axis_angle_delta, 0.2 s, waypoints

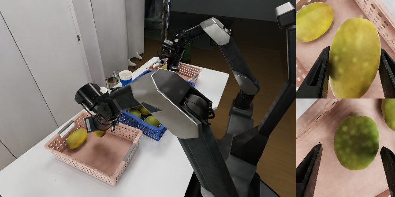R 448 -284 50, 24 12 -96, 65 -76 6, 68. L 482 287 104, 56 -18 -81, -51 -84 -17, 56. Camera 117 553 561, 39 -68 -62, -87 -50 0

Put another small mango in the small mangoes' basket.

right position: -1.5 2.6 7.0; rotation: 0.83 -0.19 0.52 4.6; gripper: 7.2
left position: 0.7 -0.2 -5.0; rotation: -0.01 0.86 -0.51 1.9; gripper: 4.5
